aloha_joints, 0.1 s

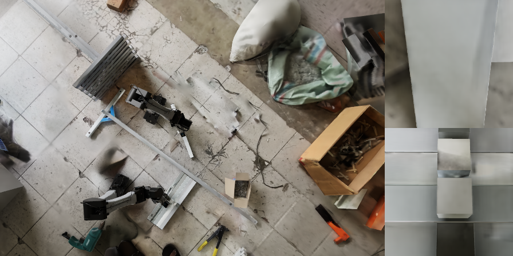R joints 30 87 32 -3 25 34, 310 -201 41, 63 -12 -77, -19 -98 0, 17. L joints -2 76 31 -45 0 44, 171 296 17, 0 1 -100, -71 -70 0, 25. Camera 326 233 1392, -3 4 -100, 91 42 -1
[-0.029, 1.331, 0.543, -0.790, -0.004, 0.760, 0.26, 0.529, 1.512, 0.561, -0.059, 0.441, 0.589, 0.18]

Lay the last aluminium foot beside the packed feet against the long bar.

[-0.029, 1.331, 0.543, -0.790, -0.004, 0.760, 0.00, 0.532, 1.501, 0.580, -0.102, 0.447, 0.601, 0.32]
